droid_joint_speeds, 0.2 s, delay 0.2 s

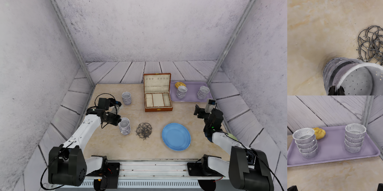R joints -8 67 19 33 -1 1, 354 -359 167, 95 -15 -27, -15 -99 0, 92. L joints -4 71 50 -45 22 15, 269 222 136, 33 -39 -86, -44 -87 22, 5. Camera -121 50 851, 65 1 -76, 0 -100 -1

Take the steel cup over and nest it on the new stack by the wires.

[0.00, 0.00, 0.00, 0.00, 0.00, 0.00, 0.00, 0.03, 0.00, 0.00, 0.00, 0.01, 0.03, 1.00]
